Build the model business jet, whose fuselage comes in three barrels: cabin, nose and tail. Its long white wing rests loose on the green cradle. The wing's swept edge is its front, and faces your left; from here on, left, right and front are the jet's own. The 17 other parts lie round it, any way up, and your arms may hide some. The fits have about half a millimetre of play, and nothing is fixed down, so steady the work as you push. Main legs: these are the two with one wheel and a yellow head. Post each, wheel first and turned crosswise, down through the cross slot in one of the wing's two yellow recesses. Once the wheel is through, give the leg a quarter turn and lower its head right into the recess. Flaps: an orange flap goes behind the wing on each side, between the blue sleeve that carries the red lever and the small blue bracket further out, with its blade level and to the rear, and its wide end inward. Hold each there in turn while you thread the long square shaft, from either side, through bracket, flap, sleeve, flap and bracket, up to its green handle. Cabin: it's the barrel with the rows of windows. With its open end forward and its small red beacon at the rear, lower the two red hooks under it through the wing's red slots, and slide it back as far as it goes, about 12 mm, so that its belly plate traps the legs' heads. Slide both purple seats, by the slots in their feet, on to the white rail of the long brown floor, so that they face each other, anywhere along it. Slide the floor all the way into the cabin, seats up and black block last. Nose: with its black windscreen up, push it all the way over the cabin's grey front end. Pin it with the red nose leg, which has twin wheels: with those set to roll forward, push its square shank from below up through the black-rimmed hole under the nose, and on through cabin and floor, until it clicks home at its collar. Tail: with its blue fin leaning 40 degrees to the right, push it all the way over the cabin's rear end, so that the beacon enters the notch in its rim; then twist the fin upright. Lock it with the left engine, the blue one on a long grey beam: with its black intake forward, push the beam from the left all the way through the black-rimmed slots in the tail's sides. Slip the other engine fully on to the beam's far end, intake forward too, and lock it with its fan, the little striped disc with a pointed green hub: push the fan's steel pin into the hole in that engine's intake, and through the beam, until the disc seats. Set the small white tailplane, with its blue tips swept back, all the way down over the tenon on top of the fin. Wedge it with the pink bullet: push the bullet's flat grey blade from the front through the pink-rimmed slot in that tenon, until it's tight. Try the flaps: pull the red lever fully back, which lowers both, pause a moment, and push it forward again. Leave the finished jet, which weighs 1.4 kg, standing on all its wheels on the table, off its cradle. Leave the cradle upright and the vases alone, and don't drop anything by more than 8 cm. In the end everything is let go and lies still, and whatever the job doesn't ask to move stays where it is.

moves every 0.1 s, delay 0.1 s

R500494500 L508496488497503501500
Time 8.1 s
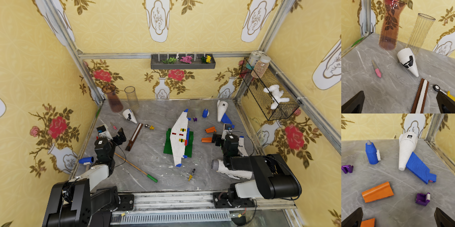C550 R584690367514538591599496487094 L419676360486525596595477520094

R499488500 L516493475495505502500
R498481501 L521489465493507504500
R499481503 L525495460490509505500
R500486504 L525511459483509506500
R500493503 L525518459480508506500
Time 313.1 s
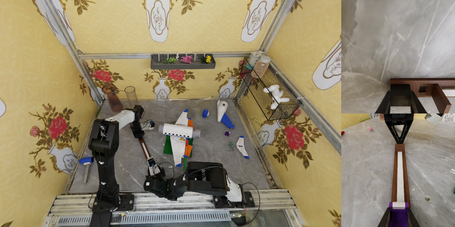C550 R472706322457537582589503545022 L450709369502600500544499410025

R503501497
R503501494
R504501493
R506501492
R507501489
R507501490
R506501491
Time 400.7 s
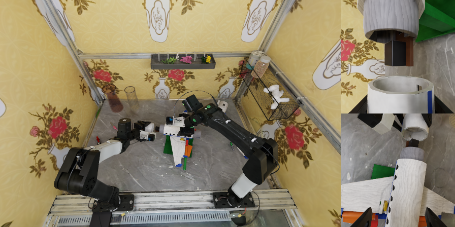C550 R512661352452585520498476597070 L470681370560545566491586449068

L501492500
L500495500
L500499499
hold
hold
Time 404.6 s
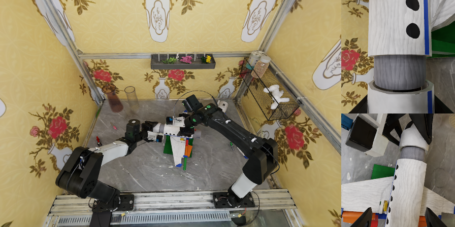C550 R512661352452585520498476597070 L481679368561543566491587452068

L504499500
L504499500
L504499500
L504500500
L503500500
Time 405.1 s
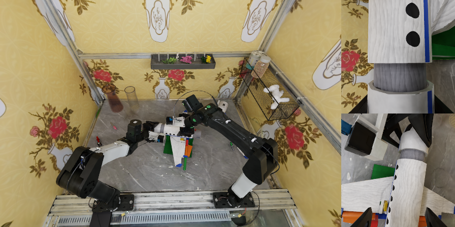C550 R512661352452585520498476597070 L483679368561543567491587452068

hold
hold
hold
hold
L505500500500500500507
L508500499
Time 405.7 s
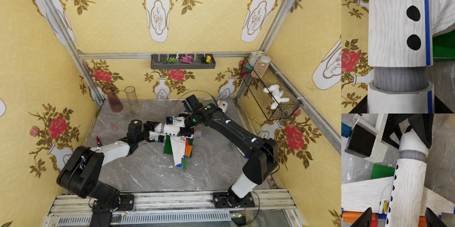C550 R512661352452585520498476597070 L484679368561543567491587452068

L510500498
L506500499
L504500500
L504499499500500499500
L506499499
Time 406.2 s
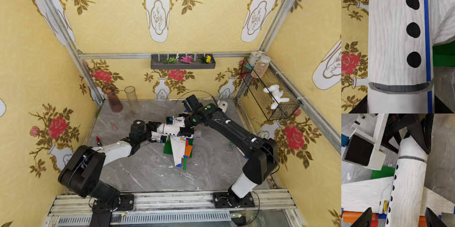C550 R512661352452585520498476597070 L487679367561543567491587452068

L507499498
L505499499
L503499499
L502499499
L502499499
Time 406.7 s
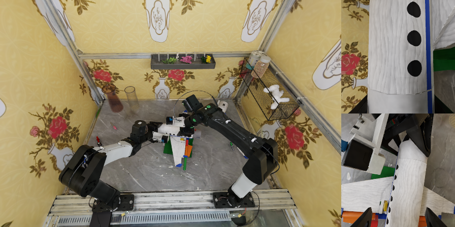C550 R512661352452585520498476597070 L488679367561543567492587452068

L502499499
L502499499
L502499499
L502499499
L502499499
L502499499
L502499499
L502499499
L502499499
L502499499500501500518
L502500499500501500518
L500501499499501500512
L495508499
L489506496497499501500
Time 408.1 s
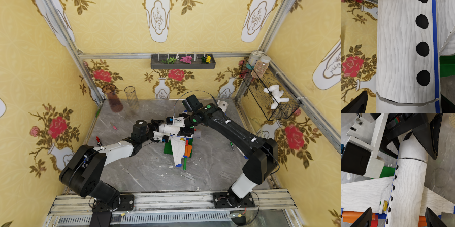C550 R512661352452585520498476597070 L490677367563540567492589454086

L484503492497499501500
L481501488497499501500
L478499484497498502500
L477499483497498502500
L477499483498498503500
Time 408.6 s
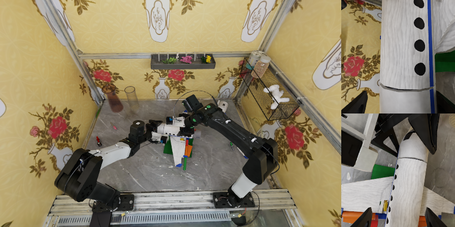C550 R512661352452585520498476597070 L487675364564540566493588454086

L477499484498498503500
L478503483497498503500
L476510483493495503500
L475517483490493502500
L473525482486491502500
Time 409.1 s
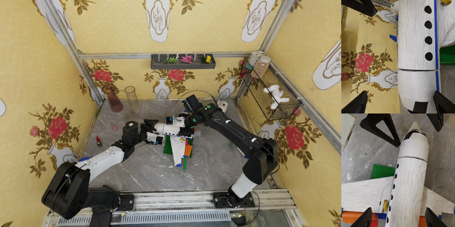C550 R512661352452585520498476597070 L482667360564535569496591459086

L472529483484489502500
L466531482481484500500
L461533482479479499500
L456535482476475498500
L454536482475473497500
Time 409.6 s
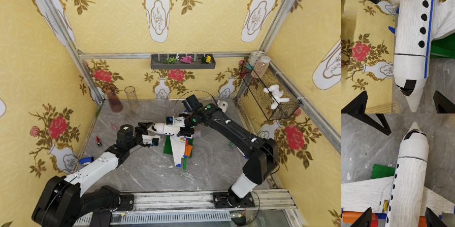C550 R512661352452585520498476597070 L474667355556539573507586449086

L452538483474473497500
L451540482474472497500
L452541483473472497500
L453541482473473497500
L453541482473473497500
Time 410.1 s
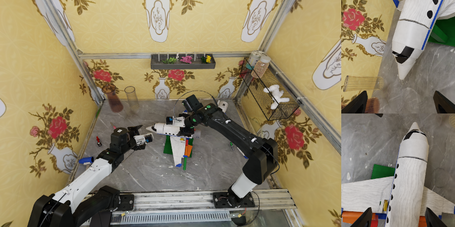C550 R512661352452585520498476597070 L461671352539548578531573439086

L453538482474473496500
L465531484479479498500
L467527485481481498460
L470522487483482498460
L468520488484482499467
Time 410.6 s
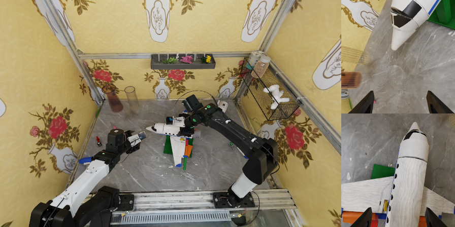C550 R512661352452585520498476597070 L451677350526561575550558436047

L476517489487486500488
L478518488487488500494
L479518489487488500500
L478517489488488501500
L480517489488489501500
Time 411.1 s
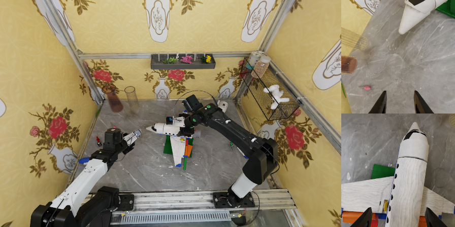C550 R512661352452585520498476597070 L445678349519565574559552438036

L480518489488489501500
L480518489487489501500
L482518489488490501500
L485517489489492502500
L487516488491494502500
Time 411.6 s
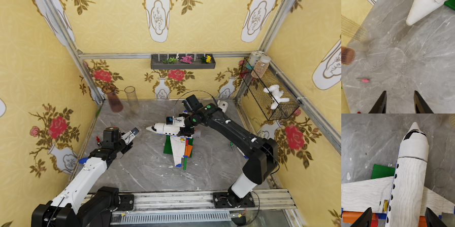C550 R512661352452585520498476597070 L442679349516568571565547441036

L488515489491495502500
L489515489492495503500
L490514489492496503500
L491514489492496503500
L492513490493497502500
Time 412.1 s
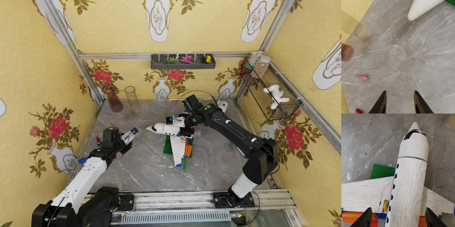C550 R512661352452585520498476597070 L441680348514570570566546441036

L493510492495497502500
L496507495497498501500
L498505497
L500503498
L500502499
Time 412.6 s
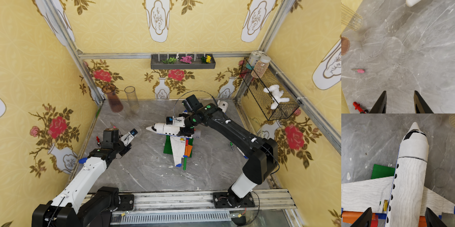C550 R512661352452585520498476597070 L439682346511573567567545441036

L500502499
L501502499
L501502499
L501502499
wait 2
L490502501496494498500
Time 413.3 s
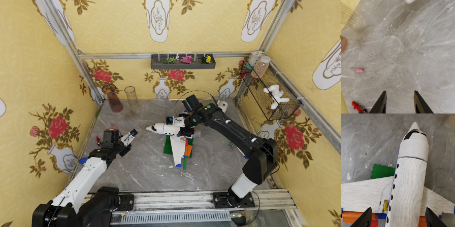C550 R512661352452585520498476597070 L439683346511574567567544440036

L480504501492488496500
L471506501488482494500
L470504502487480493500
L471501503487479493500
L471503503487479493500
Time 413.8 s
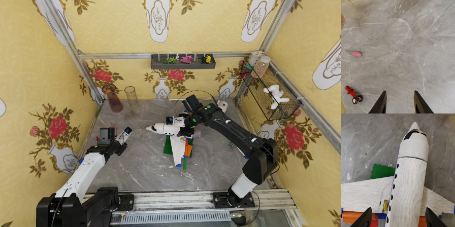C550 R512661352452585520498476597070 L429686346502582558581533451036

L470504503486479493500
L469505502486478493500
L469505503486478493500
L470505504486478493500
L470505505485478493500
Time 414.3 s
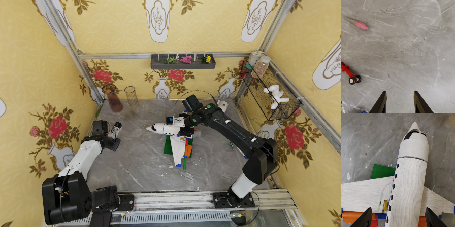C550 R512661352452585520498476597070 L417689348495590543594518472036

L470505505485478493500
L469505504484478494500
L470506503484478494500
L470507504484478493500
L471507504483478493500
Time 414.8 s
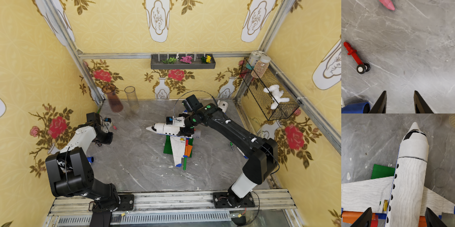C550 R512661352452585520498476597070 L404691352494596526600507498036

L471508504483478493500
L472508504482478493500
L477507500484481493500
L482506498486484494500
L487504495487486494500
